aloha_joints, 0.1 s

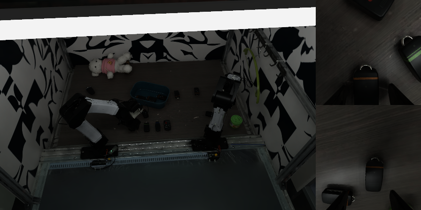R joints -32 86 54 -50 -4 -18, 239 -436 59, 15 -1 -99, -23 -97 -3, 60. L joints -54 73 31 -29 -5 -13, 154 119 18, 25 -21 -95, -63 -77 0, 60. Camera -668 36 1138, 65 -5 -75, -8 -100 0
[-0.947, 1.276, 0.540, -0.510, -0.085, -0.226, 0.65, -0.552, 1.505, 0.937, -0.877, -0.072, -0.308, 0.65]

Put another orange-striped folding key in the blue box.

[-0.947, 1.276, 0.540, -0.510, -0.085, -0.226, 0.65, -0.565, 1.491, 0.936, -0.869, -0.050, -0.289, 0.65]
